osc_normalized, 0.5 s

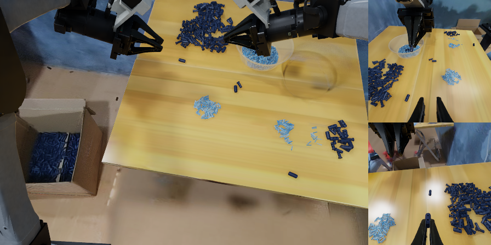R 477 -23 112, 14 88 -45, 98 -19 -6, 7. L 435 137 130, -2 -93 -38, -100 2 2, 18. Camera 37 58 557, 44 3 -90, 4 -100 -1

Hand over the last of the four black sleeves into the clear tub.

[0.157, -0.294, -0.033, -0.291, 0.053, -0.145, 0.99, 0.001, -0.001, -0.003, 0.000, 0.000, 0.000, 0.62]
